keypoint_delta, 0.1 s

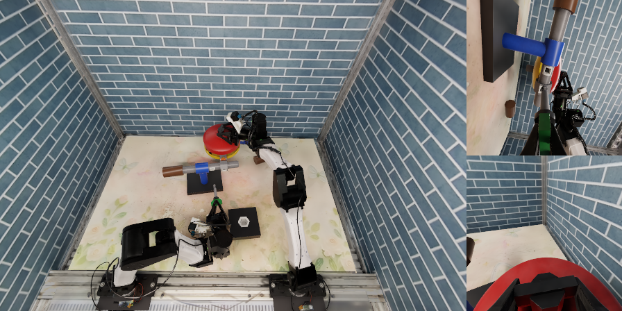R -41 681 691, -95 10 30, 30 -3 95, 54. L -53 770 369, -14 2 99, -25 -97 -2, 9. Camera 899, 1 78 63, 100 -2 0

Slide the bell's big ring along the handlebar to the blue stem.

R484501497503496513497497491 L500500500502508500498491500
